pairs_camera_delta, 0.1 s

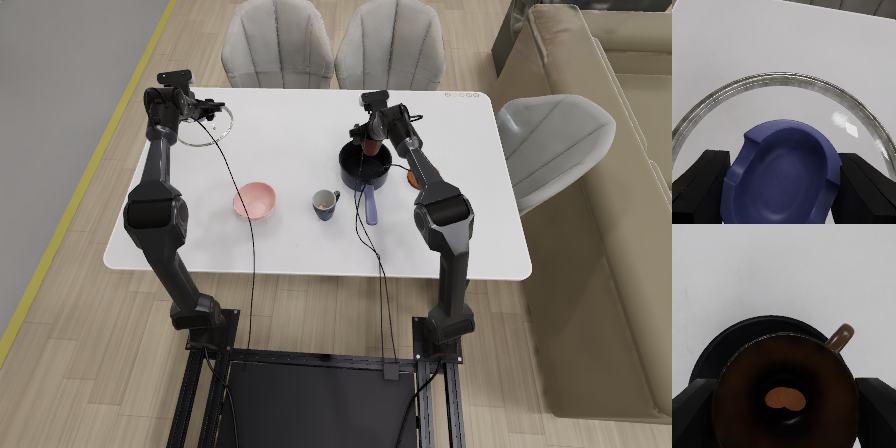R 105 -257 1003, -10 -10 99, 98 -16 9, 68. L -371 -298 951, -7 -20 98, 99 -11 5, 52. Camera 955, -1 -48 -88

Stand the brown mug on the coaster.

R: position x=+34 y=-6 z=-1 rotation rx=+0.0 ry=+1.2 rz=+2.2 grip=-41 | L: position x=+2 y=-1 z=+0 rotation rx=+0.0 ry=+0.0 rz=+0.3 grip=-41
